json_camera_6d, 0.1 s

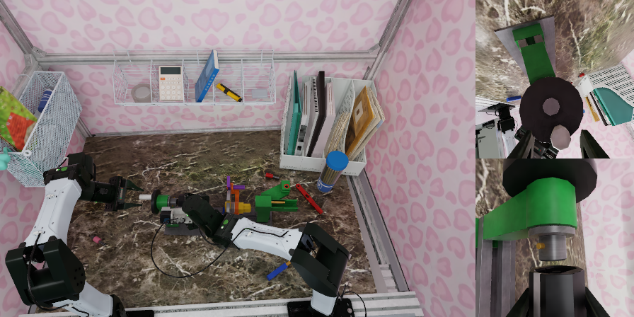R -162 140 904, -52 -25 81, 6 -96 -26, 45. L -308 123 876, 70 22 68, 4 -96 26, 43. Camera 979, 0 -57 -82
{"right": {"position": [-0.162, 0.140, 0.904], "rotation": [-0.851, 0.085, -0.519, 0.062, -0.963, -0.261], "gripper": 0.045}, "left": {"position": [-0.308, 0.123, 0.876], "rotation": [-0.714, 0.155, 0.682, 0.043, -0.963, 0.265], "gripper": 0.043}}

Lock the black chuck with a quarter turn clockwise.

{"right": {"position": [-0.164, 0.143, 0.902], "rotation": [-0.848, 0.090, -0.523, 0.058, -0.964, -0.261], "gripper": 0.002}, "left": {"position": [-0.297, 0.119, 0.879], "rotation": [-0.700, 0.165, 0.695, 0.027, -0.966, 0.256], "gripper": 0.043}}
